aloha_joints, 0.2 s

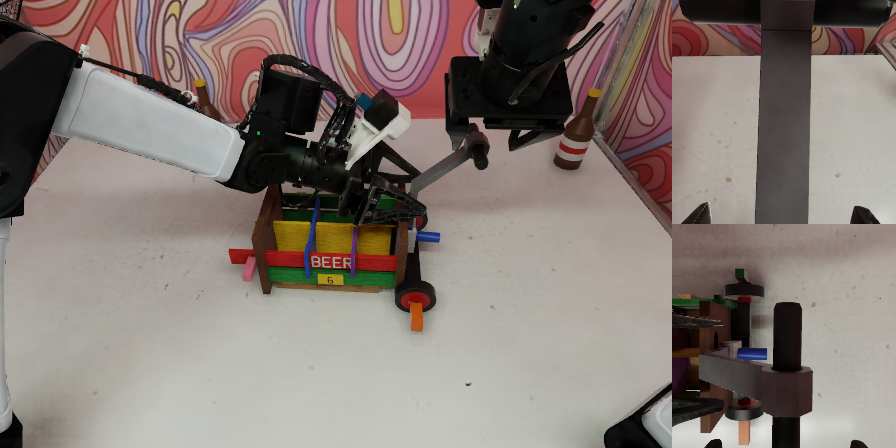R joints 30 82 89 -76 13 32, 283 -186 236, 40 -3 -91, -8 -100 0, 55. L joints -39 117 73 17 53 22, 317 -121 142, -8 -96 -27, -100 9 1, 65. Camera -127 -34 495, 74 2 -68, 0 -100 -3
[-0.678, 2.036, 1.275, 0.292, 0.923, 0.384, 0.68, 0.525, 1.438, 1.553, -1.326, 0.232, 0.559, 0.58]

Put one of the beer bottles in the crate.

[-0.678, 2.036, 1.275, 0.292, 0.923, 0.384, 0.69, 0.451, 1.518, 1.718, -1.379, 0.215, 0.521, 0.59]
